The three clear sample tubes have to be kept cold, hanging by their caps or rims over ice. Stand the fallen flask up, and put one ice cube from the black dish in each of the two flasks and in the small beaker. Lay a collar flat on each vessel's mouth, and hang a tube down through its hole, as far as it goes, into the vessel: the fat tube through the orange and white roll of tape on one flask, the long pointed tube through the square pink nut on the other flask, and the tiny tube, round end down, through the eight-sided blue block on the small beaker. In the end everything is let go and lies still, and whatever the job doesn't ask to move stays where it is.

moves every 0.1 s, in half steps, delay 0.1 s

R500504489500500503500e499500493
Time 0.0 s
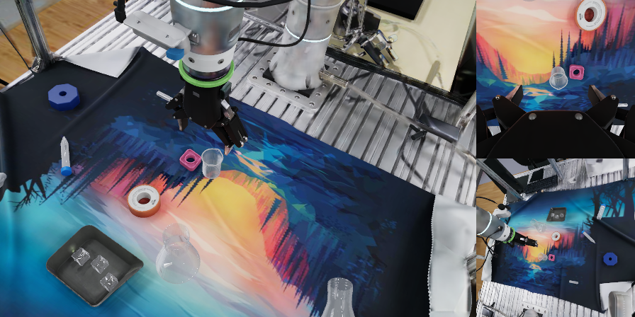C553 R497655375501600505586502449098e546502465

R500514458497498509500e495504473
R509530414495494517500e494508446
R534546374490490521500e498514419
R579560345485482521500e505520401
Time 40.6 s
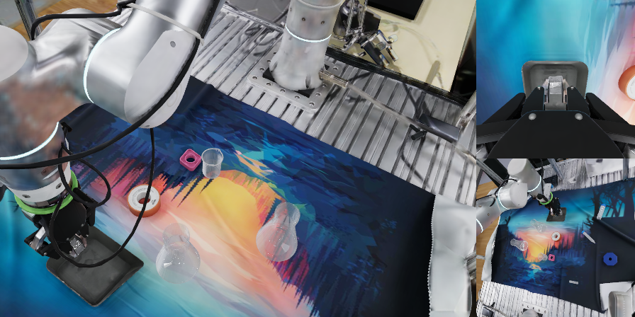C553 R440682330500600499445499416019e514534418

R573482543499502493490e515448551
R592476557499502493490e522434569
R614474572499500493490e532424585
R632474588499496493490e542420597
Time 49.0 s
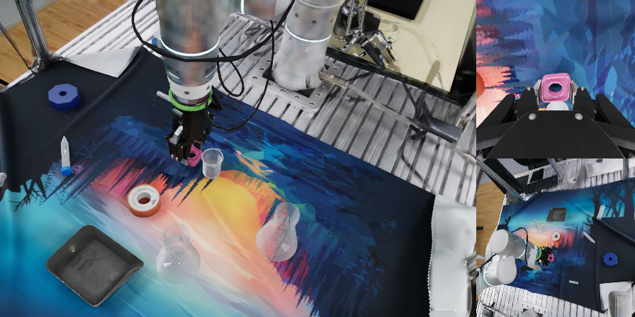C553 R488691394501600501442501419043e526508460

R499494496
hold
hold
R493484499e511494511
R480446497500502503490e534484536
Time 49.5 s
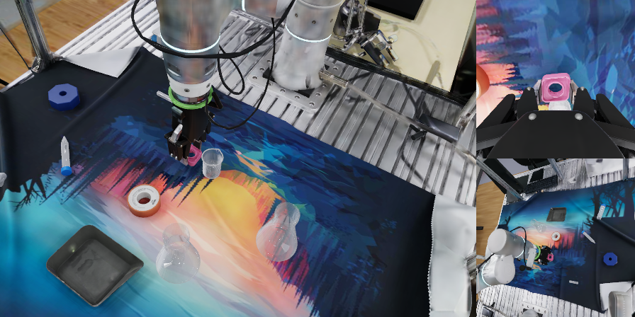C553 R489690394501600501442501419043e530506463

R472394489e566472567
R477354480496502504490e593470585
R491338472493500504490e608474587
R505354472493496504490e603484573
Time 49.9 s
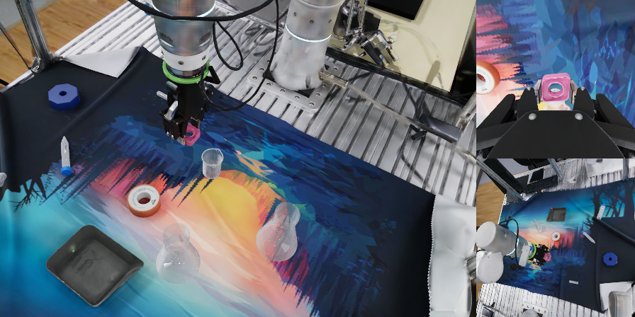C553 R487668396502600503441503419043e541503473

R508398477494496503490e571492547
R501448484e534498522
R496482493
R500498500
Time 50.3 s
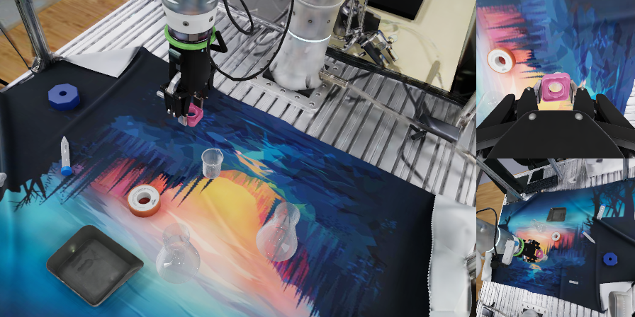C553 R488655393501600500442501418043e551501481

hold
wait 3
R514502474501486501490e486500492
R554506413504446501490e454504467
R620512335504402499490e417512433
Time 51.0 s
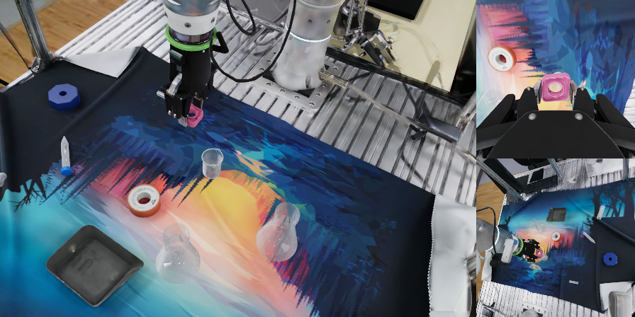C553 R490655388499600502455501411043e548502477

R687516280501374496490e399522401
R644512350499418496490e433518429
R664510364497424494490e443524421
R670508370497412497490e444530411
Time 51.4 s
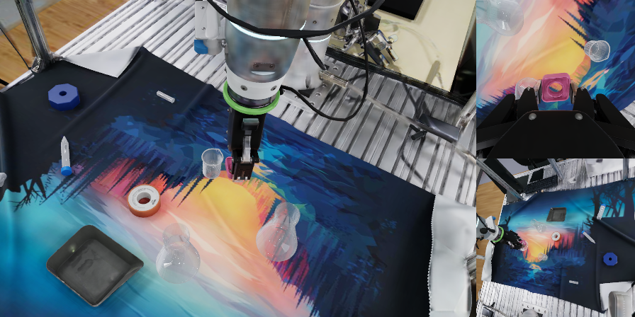C553 R516657357497600502521502402043e535505464

R670506384497428494490e455528417
R598504445499468493490e481516456
R528504486500492497490
hold
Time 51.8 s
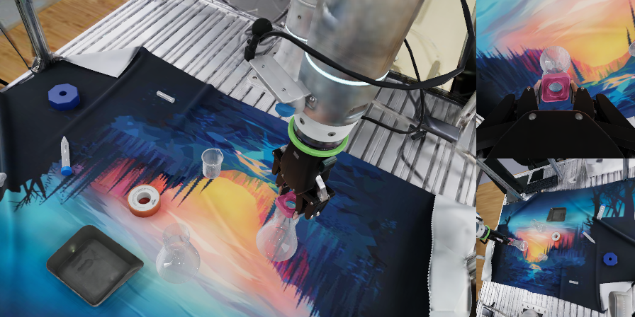C553 R537657343500600500551500414043e529508455

hold
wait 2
R500512500
R499518499
R499522504
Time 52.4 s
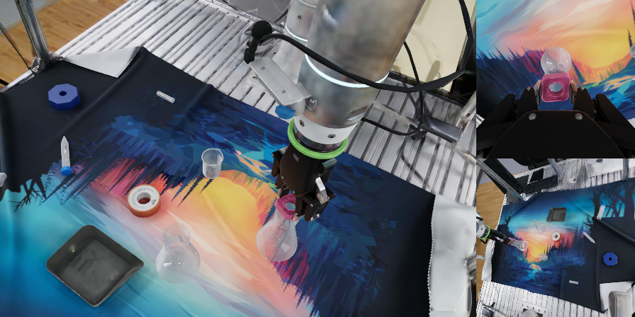C553 R537658342500600499551499414043e529508454

R500520506
R501518504
R501512504
R501508504
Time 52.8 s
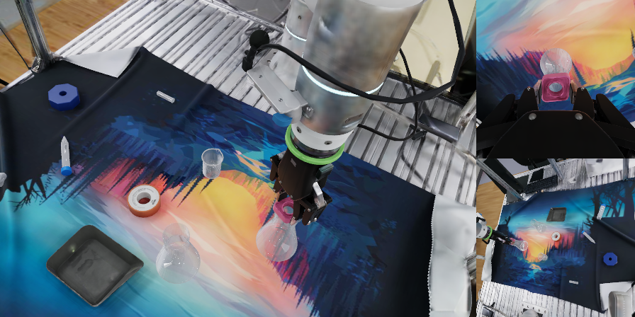C553 R537661342500600500551500414043e528509452

R500506503500502500514
R501506501500502500512
R500504503501500499512
R501504501501500499508
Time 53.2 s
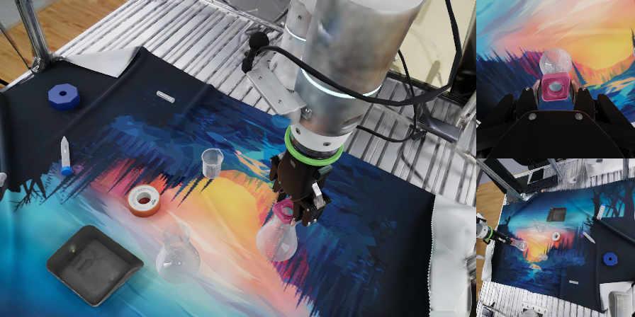C553 R537662342500600500551500414055e528509452

R500490500500500500539
R500476500500500500540
R500470497500500500539
R499470493499500501525
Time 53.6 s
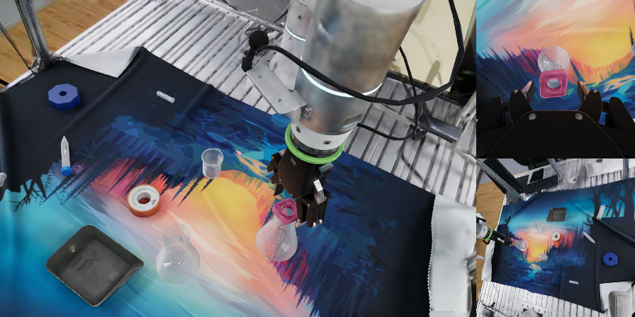C553 R537660343500600501551501414084e528508453

R499472496497500500511
R500480497
R497488497
R499496499
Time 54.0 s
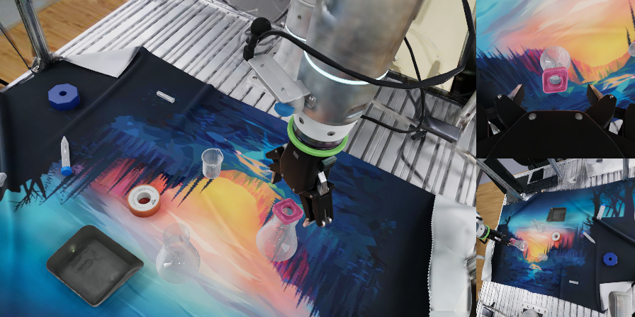C553 R537656343500600500551500414095e529508455

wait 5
R480506500e496502496
R429522501e486506492
R359544507500502497500e472514486
R292568529503506497500e456522482
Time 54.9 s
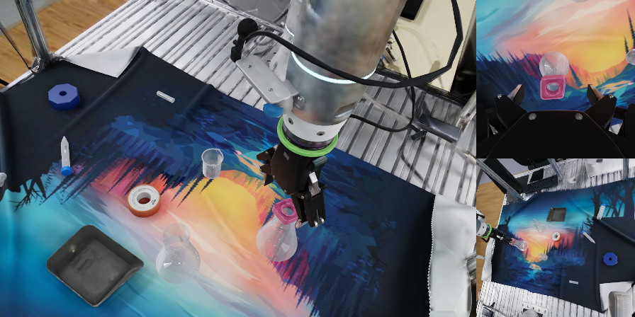C553 R527659342501600498555498416095e527509454

R250582555503508500500e446526481
R243588579503508500500e445528485
R266582598504510501500e446526489
R307568597503510503500e456524493
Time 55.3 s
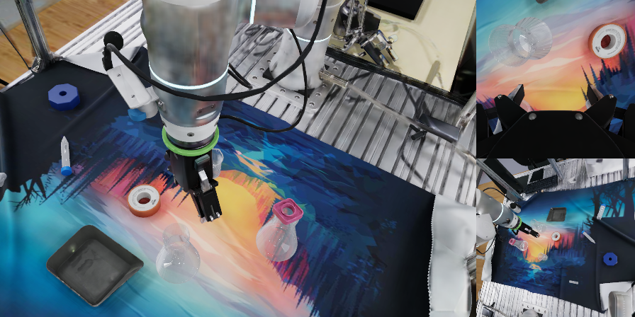C553 R481673353501600499554499416095e519513452

R376546572503506503500e472516497
R445524539e486508497
R487510510
hold
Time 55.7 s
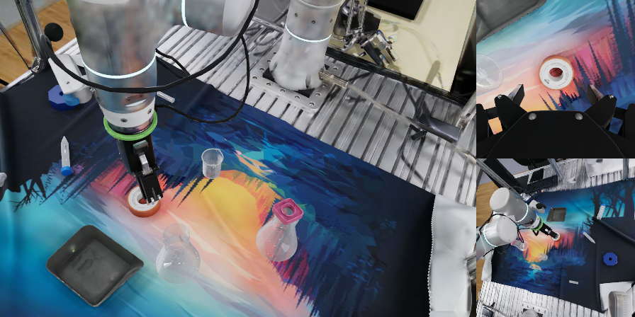C553 R466678362500600500552500415095e514515451

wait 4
R500512500
R500524500
R503534506
R506538508
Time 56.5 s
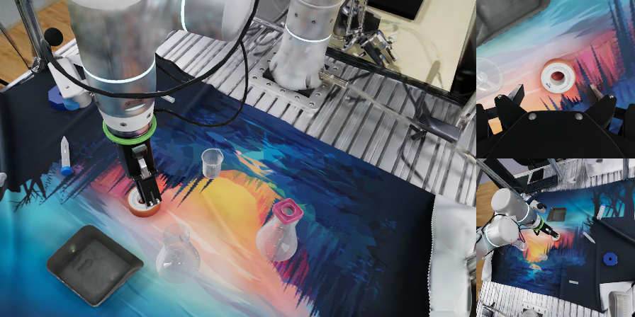C553 R465682361499600499552500415095e513516450

R506536508
R504528507
R504528507
R503528506
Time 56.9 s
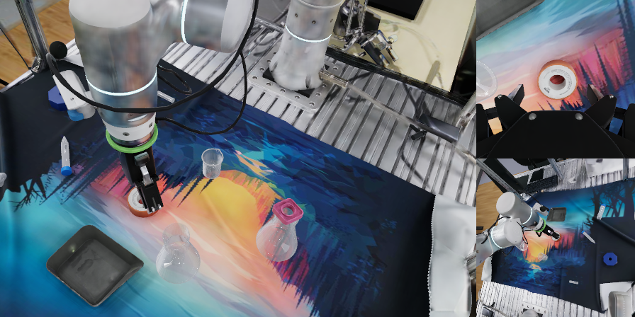C553 R465687361499600500552500415095e511518447

R504530507
R504530507
R503526506
R503524506
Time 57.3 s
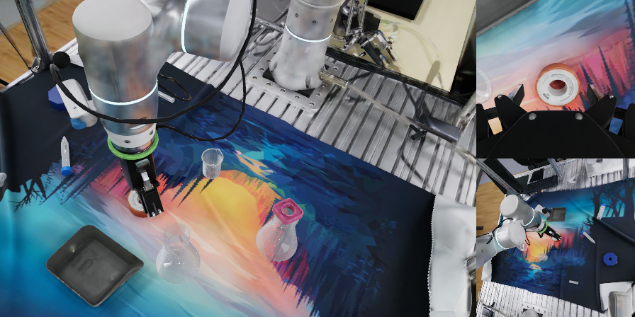C553 R465692361500600500552500415095e509520445

R503520506
R503518506
R503512506
R503512506
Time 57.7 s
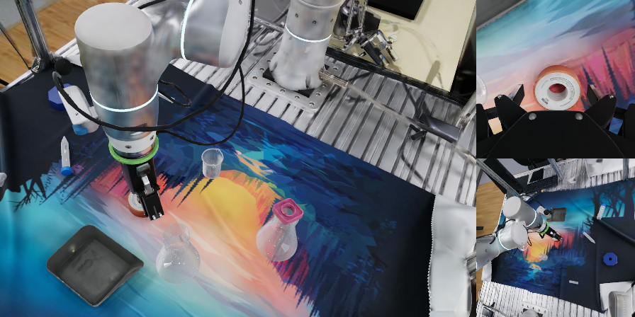C553 R465694362500600500552500415095e508522444

R503510503
R504508504501498499460
R503504503500498500460
R501500501500500500460
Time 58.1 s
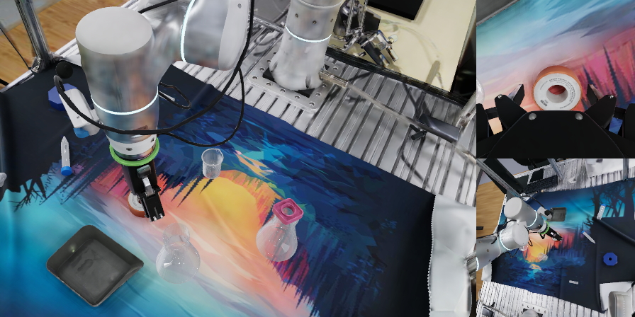C553 R466696362500600500553500415077e507522443

R501500504500502500460
R503500506501502499460
R501500504501500499460
R500488503500500500460
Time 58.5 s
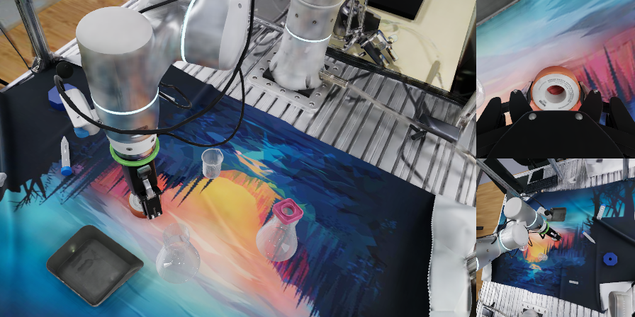C553 R466696362500600500553500415070e508522444

R500476500
R499466499
R497472494
R496482493
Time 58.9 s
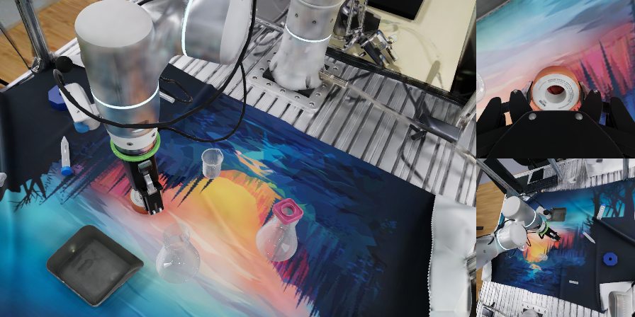C553 R466692363500600501553500415070e509520445

R497492494
R497494497
R497496497
R497496497
R497498497
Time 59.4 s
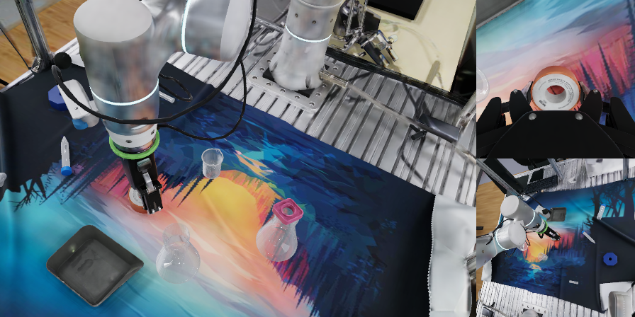C553 R466691362500600500553500415070e509520446

R499498499
hold
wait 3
R499480496e507494507
R497430486e524476524
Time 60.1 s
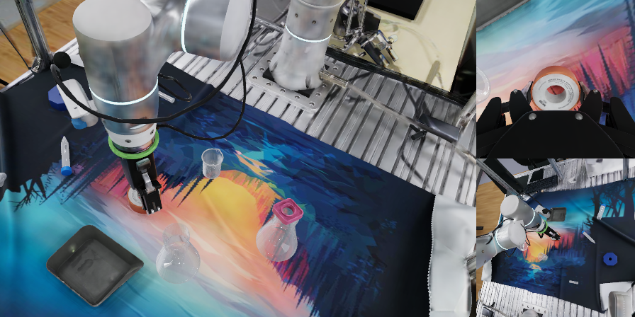C553 R466690363500600501553501415070e511518447

R495366468499498504490e548458542
R500322452494494506490e566448556
R512322450493492504490e564454555
R511370463494496503490e546470539
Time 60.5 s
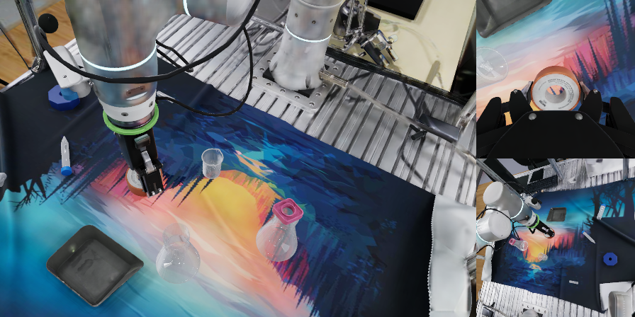C553 R468664360500600502555502417070e518513454

R504434476e521486518
R500480492
hold
hold
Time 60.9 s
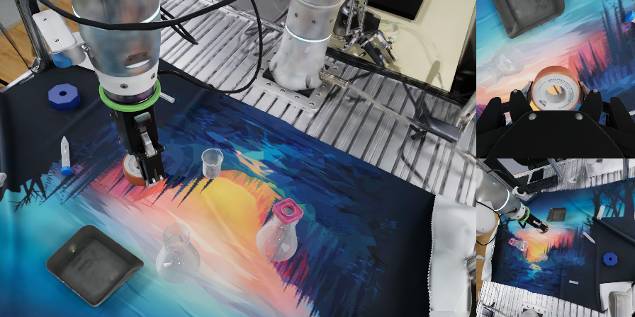C553 R469656357499600500556501417070e522510455

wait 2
R518504464500492500490e497506477
R564510383499476499490e492522425
R613516316499464499490e497538380
R614516332499466499490e506538388
R566508407500482500490e506522436
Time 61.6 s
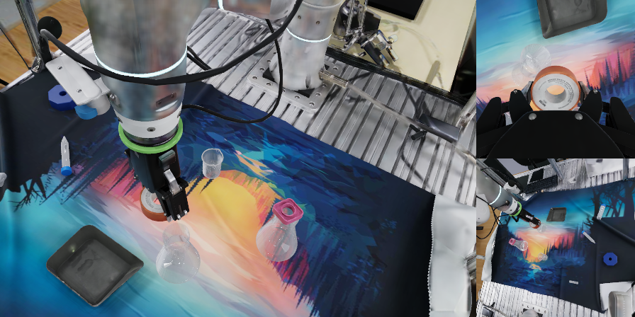C553 R486658332500600500571500429070e522514445

R511502472
R487500496
R493502499
hold
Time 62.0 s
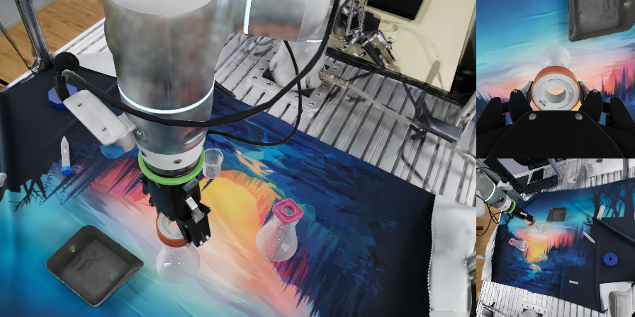C553 R487658329500600500572500430070e523516439

hold
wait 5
R499510499
R497518497
R500522500
